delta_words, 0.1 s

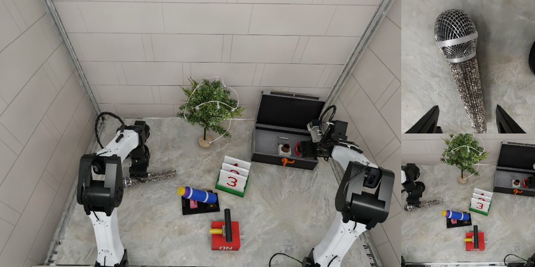R 471 812 607, -6 79 61, -100 0 -9, 76. L -226 852 503, -2 100 -3, -5 3 100, 70. Camera 922, 1 76 65, 100 -1 0

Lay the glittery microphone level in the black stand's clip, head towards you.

R open 1 L left 23 up 17 near 15 tipaway 1 cw 23 tipright 3 open 1
